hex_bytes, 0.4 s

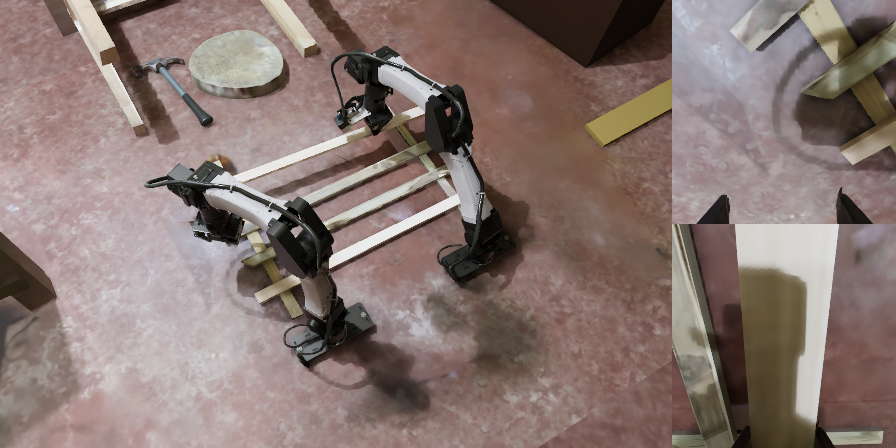R 104 1190 997, 0 100 1, -43 -1 90, 31. L -266 1135 608, -2 100 1, 98 2 -18, 57. Camera 1292, 0 87 50, 100 0 0

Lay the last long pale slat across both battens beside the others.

A5E90894B7EC8007D7FFF800800800800800800607
